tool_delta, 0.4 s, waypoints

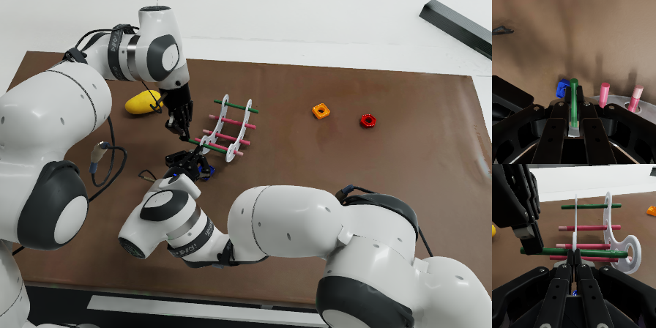R -121 835 506, 31 31 90, 95 -1 -32, 4. L -162 829 547, 8 93 -34, 27 31 91, 8. Camera 929, 1 87 48, 100 -1 0

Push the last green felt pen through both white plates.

R500500500500500500496 L495502501499501500492
